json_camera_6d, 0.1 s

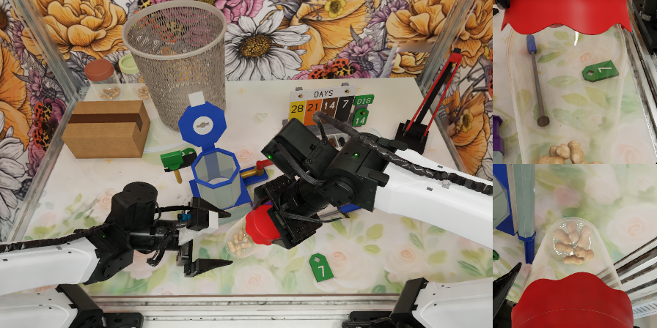R 40 106 594, -43 46 78, 49 84 -23, 67. L -44 147 652, 94 11 31, 5 88 -48, 95. Camera 721, -3 -60 -80
{"right": {"position": [0.040, 0.106, 0.594], "rotation": [0.763, -0.279, 0.582, 0.486, 0.842, -0.233], "gripper": 0.067}, "left": {"position": [-0.044, 0.147, 0.652], "rotation": [0.324, -0.468, -0.822, 0.050, 0.876, -0.479], "gripper": 0.095}}

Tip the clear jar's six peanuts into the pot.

{"right": {"position": [0.040, 0.106, 0.594], "rotation": [0.764, -0.279, 0.582, 0.486, 0.842, -0.234], "gripper": 0.063}, "left": {"position": [-0.019, 0.139, 0.659], "rotation": [0.304, -0.462, -0.833, 0.101, 0.885, -0.454], "gripper": 0.095}}
